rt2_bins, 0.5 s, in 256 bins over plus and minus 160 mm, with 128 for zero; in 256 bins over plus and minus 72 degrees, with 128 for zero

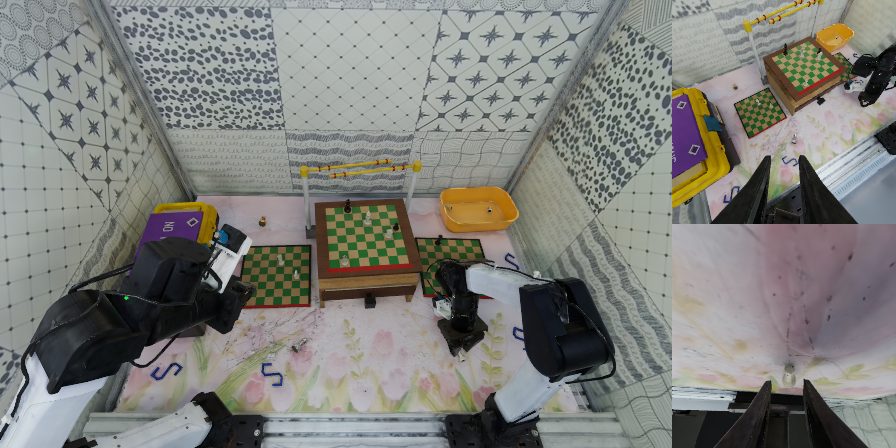R 181 -273 32, -37 -11 -92, 30 -95 -1, 31. L 172 206 373, 62 -35 -70, -50 -87 -1, 27. Camera -99 49 879, 63 -1 -78, 0 -100 1

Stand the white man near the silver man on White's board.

0 122 127 123 128 130 128 163 128 128 127 128 128 128 169
